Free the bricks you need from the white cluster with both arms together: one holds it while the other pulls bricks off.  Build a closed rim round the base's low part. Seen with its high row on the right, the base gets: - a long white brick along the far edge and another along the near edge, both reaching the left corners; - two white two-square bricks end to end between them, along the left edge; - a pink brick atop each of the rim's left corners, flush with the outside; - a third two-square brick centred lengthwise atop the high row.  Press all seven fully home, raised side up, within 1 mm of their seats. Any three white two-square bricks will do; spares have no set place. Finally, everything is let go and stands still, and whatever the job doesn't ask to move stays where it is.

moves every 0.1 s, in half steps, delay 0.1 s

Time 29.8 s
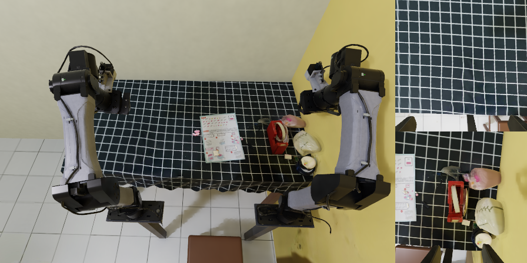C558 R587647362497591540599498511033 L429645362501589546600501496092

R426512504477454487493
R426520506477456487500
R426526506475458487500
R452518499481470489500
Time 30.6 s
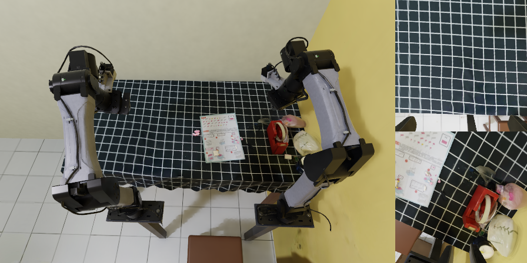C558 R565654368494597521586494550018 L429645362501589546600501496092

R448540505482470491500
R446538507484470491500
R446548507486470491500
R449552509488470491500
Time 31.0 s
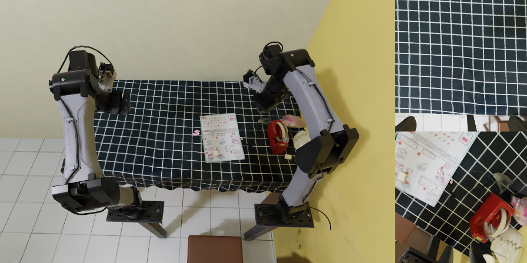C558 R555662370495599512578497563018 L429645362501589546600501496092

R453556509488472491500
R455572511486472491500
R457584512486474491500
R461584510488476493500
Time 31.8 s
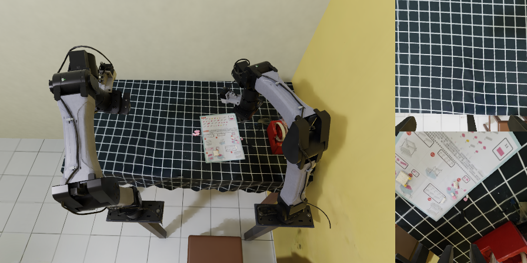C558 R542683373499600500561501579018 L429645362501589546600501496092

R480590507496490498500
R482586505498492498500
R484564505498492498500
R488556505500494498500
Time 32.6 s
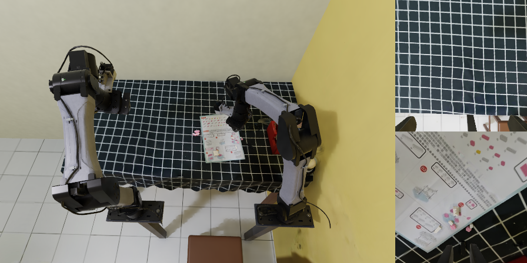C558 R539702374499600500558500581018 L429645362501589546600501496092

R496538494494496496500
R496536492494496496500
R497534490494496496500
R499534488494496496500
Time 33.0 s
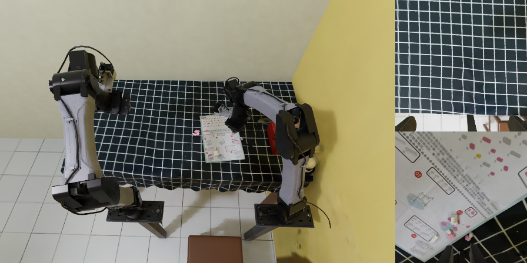C558 R539706375499600501558500581018 L429645362501589546600501496092

R499532488494496496500
R501528486494496496500
R501522486492496496500
R501518486492496496500
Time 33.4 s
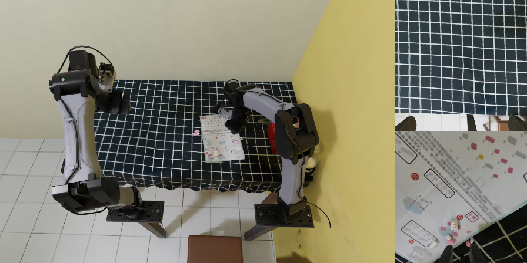C558 R539708375499600501558500581018 L429645362501589546600501496092

R499516486492496496500
R499514488494496496500
R499514488494496496500
R501514488494496496500
R501514488494496496500
R501514486492496496500
R501514486492496496500
R501514486492496496500
R501514488494496496500
R501514488494496496500
R501512490494496498500
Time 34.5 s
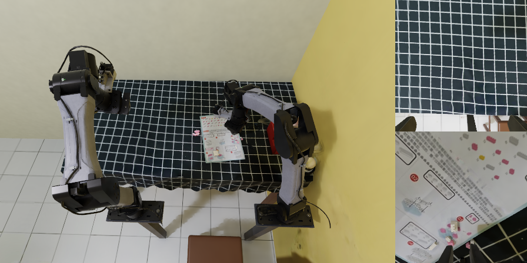C558 R538709375499600501558500582018 L429645362501589546600501496092

R501510490494496498500
R501510490494496498500
R501510490496498498500
R501508490
R501508490
R501508490494498498500
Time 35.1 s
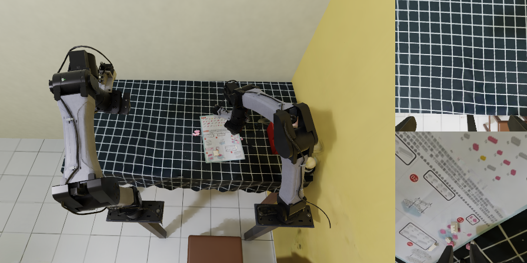C558 R538709375499600501557500582018 L429645362501589546600501496092

R501508488494498498500
R501508488494498498500
R501508488494498498500
R501508488494498496500
R501508488494498496500
R501508490496498498500
R503506490
R503504490
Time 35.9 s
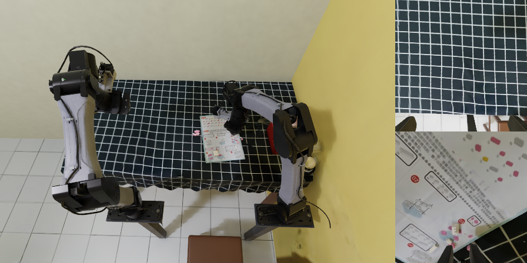C558 R538710375499600500557500582018 L429645362501589546600501496092

R503504490
R502504492
R502504492
R501510490
R501516488
R499520488
R497522488
R495520490
R495520490
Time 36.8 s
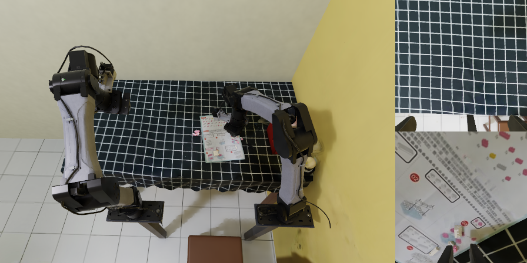C558 R538712374500600499557501582018 L429645362501589546600501496092

R496518492
R496516494
R498516496
R498514496
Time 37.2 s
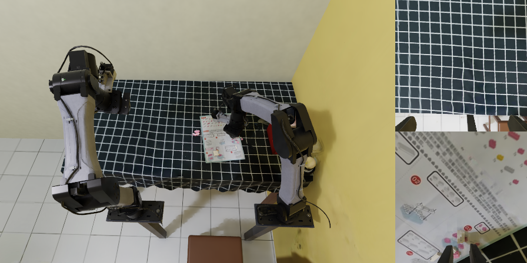C558 R537713373499600500556500583018 L429645362501589546600501496092

R500512494
R500510492
R500510492
R500510492
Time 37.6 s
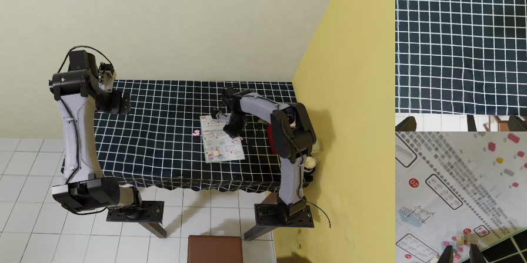C558 R537714374499600500556500583018 L429645362501589546600501496092

R500508492
R500508492
R500508492
R500508492
R500508492
R500508492
R502506492
R502504494
hold
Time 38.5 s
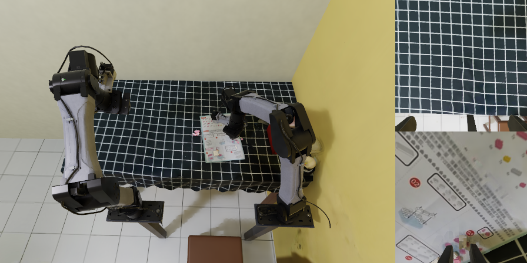C558 R537715373500600499556501583018 L429645362501589546600501496092

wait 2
R500502500
R500504500
R500504502
R500506502
R500506502
R500508502
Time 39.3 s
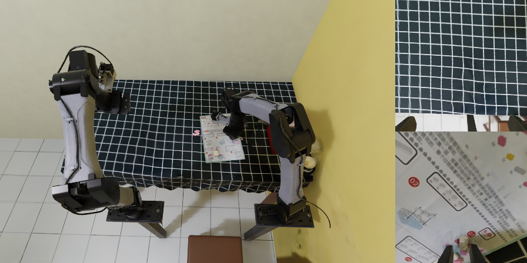C558 R537716372500600499556501583018 L429645362501589546600501496092

R500506502
R500506502
R500504502
hold
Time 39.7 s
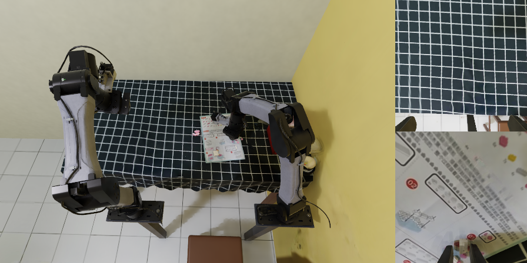C558 R537716373500600499556501583018 L429645362501589546600501496092

hold
hold
hold
hold
hold
R500502500
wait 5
R500454500
R500410500
R500418500
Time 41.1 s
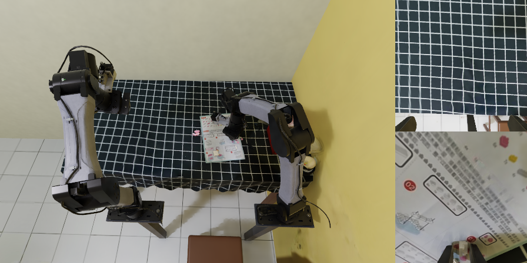C558 R537716373500600498556501583018 L429645362501589546600501496092

R500436500
R505464488
R507474488
R505480490
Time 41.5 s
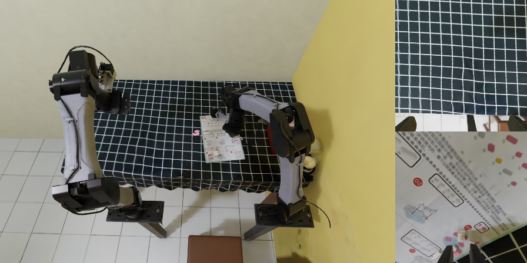C558 R537712374500600498557502582018 L429645362501589546600501496092

R505484490
R502480494
R500476500
R500474502
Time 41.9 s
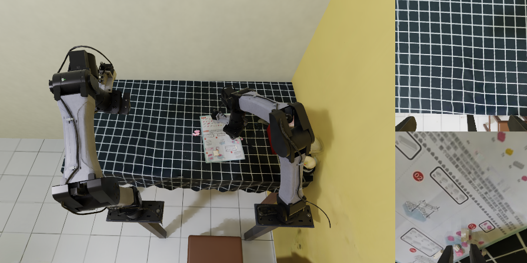C558 R538714372501600496557503582018 L429645362501589546600501496092

R498474504506500502500
R498474504506500502500
R498472504506500502500
R498472504506500502500
R498472504506500502500
R498472504506498502500
R498472504506498502500
R498474504506498502500
R498474504506498502500
R498474504506498502500
R498474504506498502500
R498474504506498502500
R498474504
R498480502
R500488500
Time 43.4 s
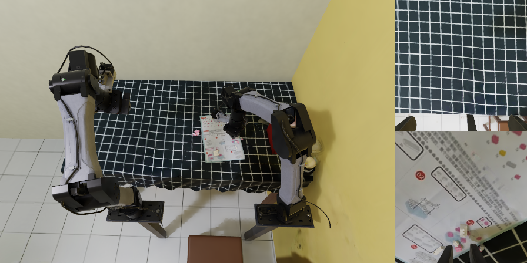C558 R538711372501600498557501582018 L429645362501589546600501496092

R500494498
R500496498
R500496498
R500496500
R500496498
R502496498
R502496500
R500502500
R500508500
R500512500
R500516500
R500520500
R500524500
R500524500
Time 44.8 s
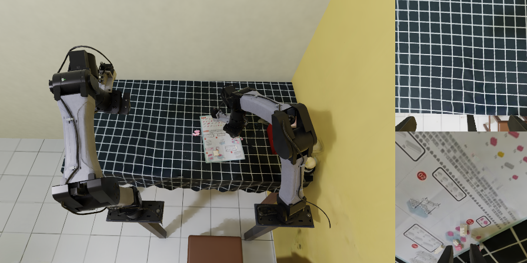C558 R537711372501600499556501583018 L429645362501589546600501496092

R500524502
R500524502
R500524502
R500524500
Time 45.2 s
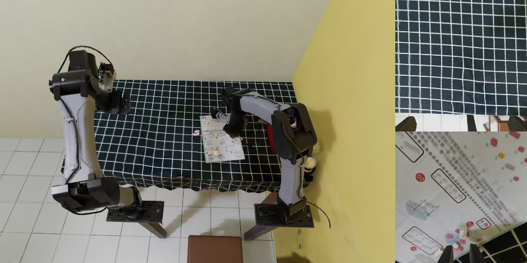C558 R537712373500600500556500583018 L429645362501589546600501496092

R500522500
R500522498
R502522498
R502522498
R500522498
R502522500
R502522500
R502522498
R502522498
R502522498
R500520500
R500520500
R502520498
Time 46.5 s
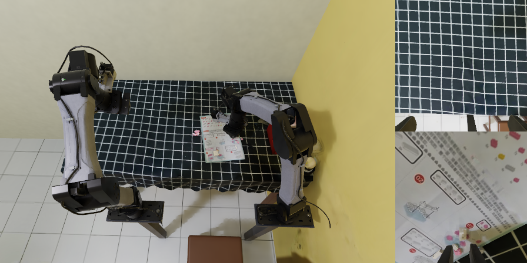C558 R537712373500600500556500583018 L429645362501589546600501496092

R502520498
R502520498
R502518498
R502518498
R502518498
R502518498
R502518498
R502518498
R502518498
R500516500
R502514498
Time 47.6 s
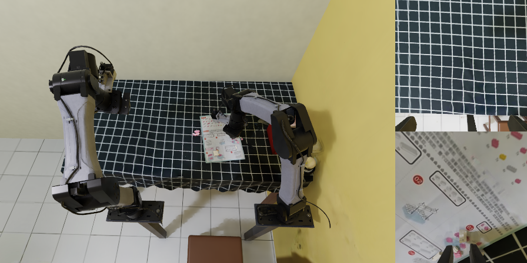C558 R537713373500600500556500583018 L429645362501589546600501496092

R502510498
R500508500
R500508500
R500506500
R500510500
R502512500
R500514500
R502516500
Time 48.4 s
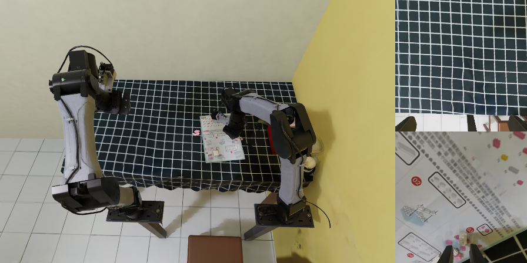C558 R537714373500600500556500583018 L429645362501589546600501496092

R502516498
R502516498
R502514498
R502514500
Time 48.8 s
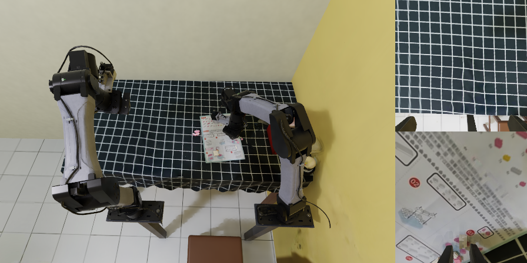C558 R537715373500600500556500583018 L429645362501589546600501496092

R502514500
R502512498
R502512498
R502510498
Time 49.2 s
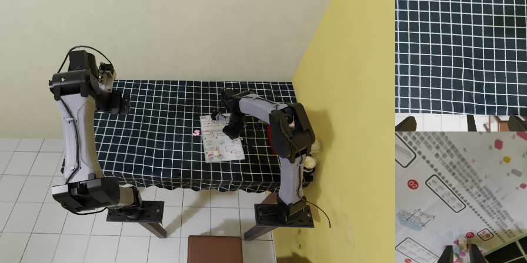C558 R537716373500600500556500583018 L429645362501589546600501496092

R502510498
R502510498
R502510498
R502510498
R502510498
R502508498
R502504498
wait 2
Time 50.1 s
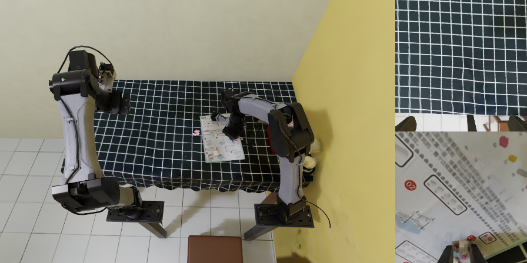C558 R537717373501600499556501583018 L429645362501589546600501496092

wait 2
R500498500500500502488
R500498502500502502488
R500498502500502500495
hold
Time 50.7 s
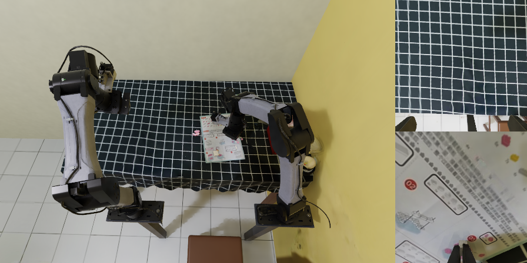C558 R537717372501600499556501583004 L429645362501589546600501496092

hold
hold
hold
R500468502 L515506513496498492460
R500438502 L531514524493494484460
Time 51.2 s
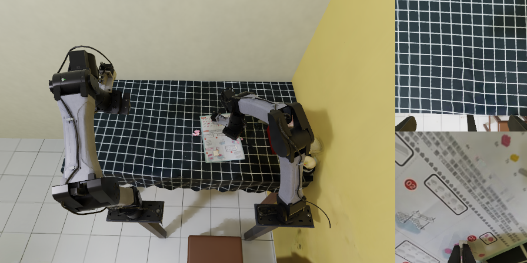C558 R537717372501600499556501583004 L429645362501589546600500496082

R500428502 L533514526493494482460
R498424500512490503500 L544514533491490475474
R500428494524478505500 L554510535492488469485
R501430488534470506500 L566510542490486465500
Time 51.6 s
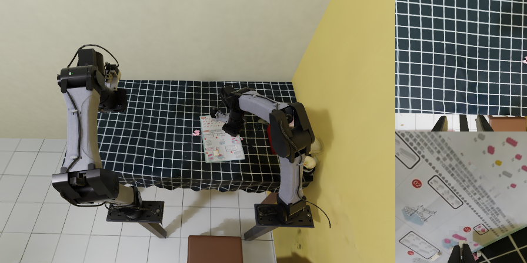C558 R537712373501600500555500583004 L434649366506592540600494499029

R492432494542464508500 L570514540488486463500
R482442505547460511500 L572514538486484463500
R477450513549460511500 L574514536486484465500
R477454517551460511500 L574512534484482465500
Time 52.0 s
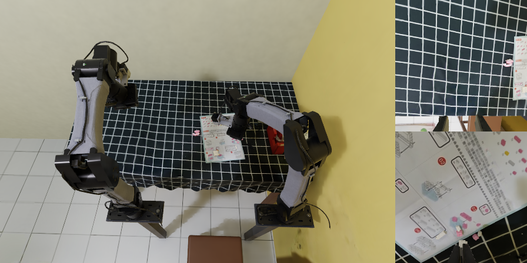C558 R538706369497599513541490590004 L443654371517593532598480507028

R475452519553460513500 L576514532482482467500
R473450520555458513500 L576516530480480467500
R471448522555458515500 L578516529480480469500
R469448524557458515500 L579518525478480469500
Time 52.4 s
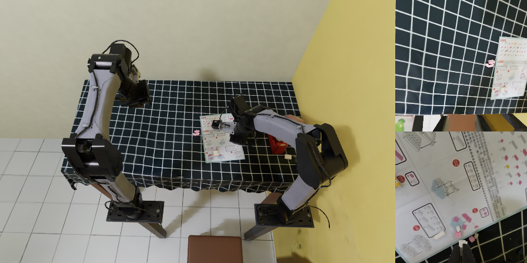C558 R538705367490595528524475594004 L453658375527594523594469517028

R467448524557458515500 L579516525478480471500
R465446522557458515500 L579518521476482473500
R461444522557458517500 L581518519474482472500
R457442520559456519500 L581520513471482474500
